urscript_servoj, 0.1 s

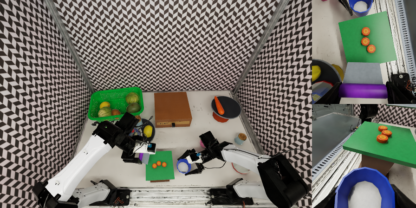R joints 26 76 28 -23 -67 -75, 121 -73 105, -30 88 -37, 94 34 6, 71. L joints -35 67 71 -80 22 64, 143 136 221, -3 -43 -90, -98 17 -5, 66. Camera -111 55 892, 63 1 -77, 0 -100 -2
servoj([0.4579, 1.3337, 0.4854, -0.4036, -1.1744, -1.3042]) # right
rq_move(61) # right
servoj([-0.6070, 1.1610, 1.2310, -1.3903, 0.3759, 1.1159]) # left
rq_move(76) # left

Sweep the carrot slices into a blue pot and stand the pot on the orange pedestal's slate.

servoj([0.4620, 1.3382, 0.4844, -0.4463, -1.2098, -1.3090]) # right
rq_move(174) # right
servoj([-0.6632, 1.2036, 1.2140, -1.3898, 0.3726, 1.1062]) # left
rq_move(188) # left
